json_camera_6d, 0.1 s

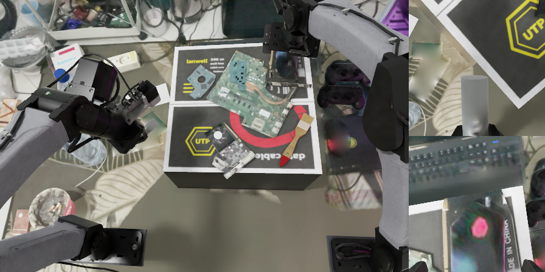R 218 -230 763, 16 -3 99, 98 15 -15, 85. L -150 -4 676, 34 16 93, 71 60 -37, 22. Camera 701, -10 -36 -93
{"right": {"position": [0.218, -0.230, 0.763], "rotation": [0.142, -0.988, -0.055, 0.977, 0.149, -0.151], "gripper": 0.085}, "left": {"position": [-0.150, -0.004, 0.676], "rotation": [0.615, -0.783, -0.091, 0.711, 0.600, -0.367], "gripper": 0.022}}

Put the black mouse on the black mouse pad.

{"right": {"position": [0.222, -0.217, 0.783], "rotation": [0.142, -0.990, -0.016, 0.976, 0.142, -0.166], "gripper": 0.086}, "left": {"position": [-0.176, 0.002, 0.682], "rotation": [0.393, -0.917, -0.064, 0.881, 0.396, -0.259], "gripper": 0.018}}
